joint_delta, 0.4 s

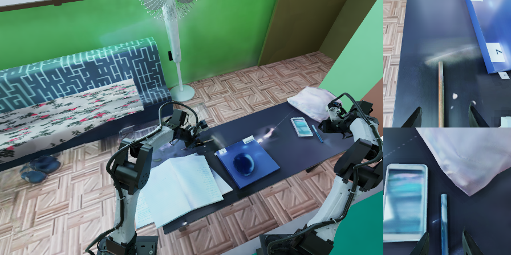R joints -35 141 124 -41 -17 -32, 520 -616 69, 59 -6 -81, 0 -100 7, 36. L joints -21 129 96 -24 35 42, 468 24 52, 21 -69 -70, -96 -28 -1, 50. Camera -40 50 802, 62 2 -79, -1 -100 -3

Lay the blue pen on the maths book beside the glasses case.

R500518469529509508499 L502507479511488491499
